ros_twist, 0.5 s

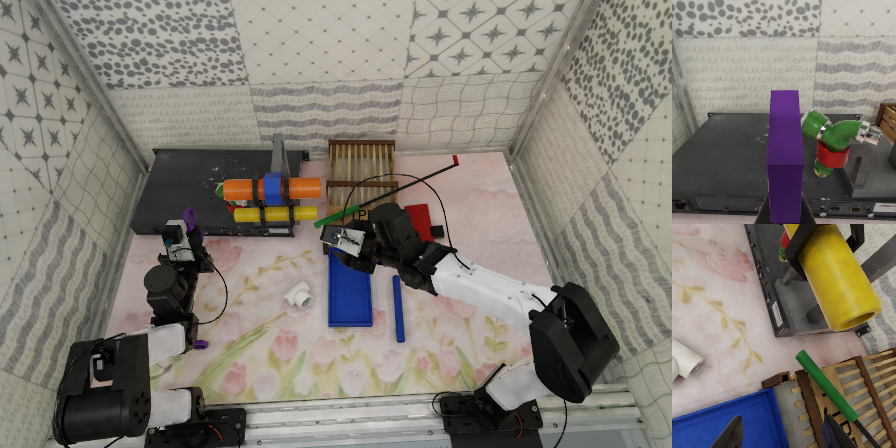R 330 -14 179, 56 63 -54, 82 -33 46, 50. L 375 311 182, 100 -4 -1, -4 -100 -1, 10. Camera -138 5 928, 57 -1 -82, -5 -100 -2

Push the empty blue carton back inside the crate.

right_twist: {linear: {x: -0.134, y: -0.019, z: -0.085}, angular: {x: 0.15, y: 0.65, z: -1.28}}
right_gripper: {position: 0.062}
left_twist: {linear: {x: 0.008, y: -0.009, z: 0.004}, angular: {x: 0.00, y: 0.00, z: 0.10}}
left_gripper: {position: 0.000}
